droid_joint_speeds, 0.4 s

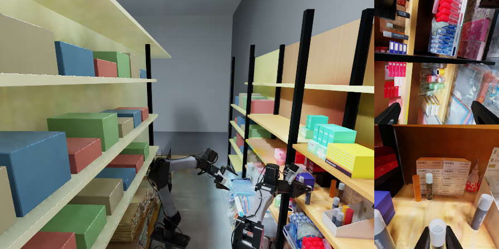R joints -13 33 45 -18 56 3, 161 -406 84, 35 -93 -7, -93 -36 4, 20. L joints -32 72 66 -31 47 103, 224 -53 15, 7 -90 -43, -31 39 -87, 92. Camera -841 -213 574, 91 37 -21, 38 -93 0

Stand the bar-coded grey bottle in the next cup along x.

[-0.19, -0.11, 0.07, 0.28, 0.28, -0.27, 1.00, 0.00, 0.00, 0.00, 0.00, 0.00, 0.00, 0.00]
